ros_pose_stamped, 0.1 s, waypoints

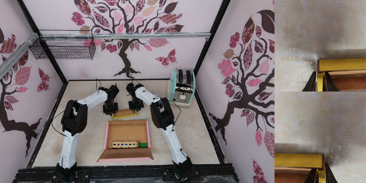R 412 -60 15, -1 6 -100, 17 -98 -6, 15. L 387 107 20, 0 -4 -100, 17 -98 4, 16. Camera -143 -54 879, 65 -2 -76, -3 -100 0
right_pose: {position: {x: 0.4118, y: -0.0605, z: 0.0147}, orientation: {x: -0.996, y: -0.083, z: 0.004, w: 0.030}}
right_gripper: {position: 0.0154}
left_pose: {position: {x: 0.3870, y: 0.1066, z: 0.0199}, orientation: {x: 0.996, y: 0.086, z: -0.001, w: 0.022}}
left_gripper: {position: 0.0156}

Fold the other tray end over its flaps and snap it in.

right_pose: {position: {x: 0.4109, y: -0.0614, z: 0.0328}, orientation: {x: -0.996, y: -0.085, z: 0.006, w: 0.027}}
right_gripper: {position: 0.0563}
left_pose: {position: {x: 0.3863, y: 0.1081, z: 0.0379}, orientation: {x: 0.996, y: 0.092, z: -0.003, w: 0.020}}
left_gripper: {position: 0.0575}
